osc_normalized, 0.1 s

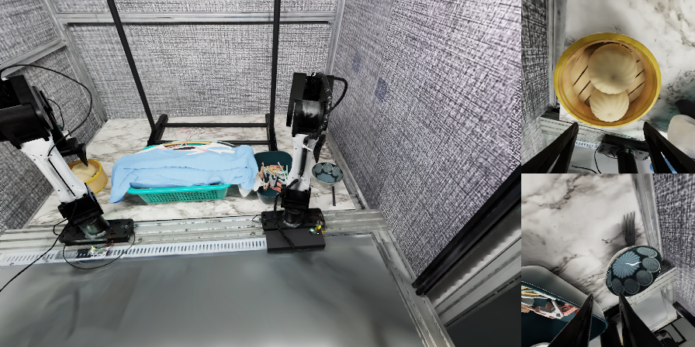R 216 -407 100, -11 -19 -98, -49 -84 22, 34. L 219 447 113, -2 -1 -100, 35 -94 0, 83. Camera -496 -160 669, 75 -6 -66, -8 -100 0

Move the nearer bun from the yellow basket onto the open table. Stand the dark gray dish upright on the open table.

[-0.016, -0.007, -0.042, 0.004, 0.012, -0.002, 0.25, -0.021, -0.008, -0.039, -0.009, 0.012, 0.011, -0.78]
